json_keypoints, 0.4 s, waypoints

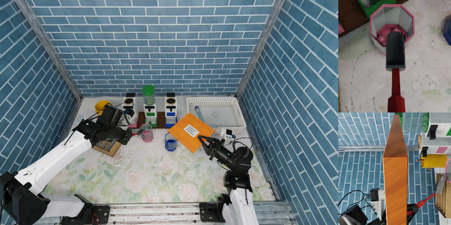R 249 -205 244, 71 71 1, 2 0 -100, 6. L 300 121 196, 45 -31 -83, -51 -86 5, 14. Camera -120 -62 867, 64 -1 -77, -1 -100 0
{"right": {"points": [164.3, -290.0, 242.5, 248.8, -205.1, 256.8, 249.2, -205.1, 230.9]}, "left": {"points": [245.5, 158.8, 296.4, 291.3, 106.6, 197.0, 308.4, 135.8, 195.3]}}

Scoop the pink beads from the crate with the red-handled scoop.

{"right": {"points": [164.2, -289.9, 242.6, 248.8, -205.0, 254.0, 249.2, -205.1, 234.0]}, "left": {"points": [257.2, 150.2, 299.6, 300.1, 111.8, 193.9, 310.0, 129.2, 193.5]}}
